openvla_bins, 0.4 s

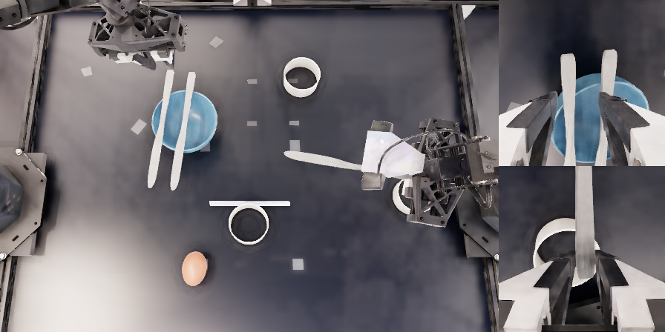R 262 16 734, -3 11 99, 18 -98 12, 14. L -152 -178 778, 26 30 92, 96 2 -28, 30. Camera 810, -1 -28 -96

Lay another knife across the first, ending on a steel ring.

135 139 145 130 131 141 0 128 128 128 128 128 128 125
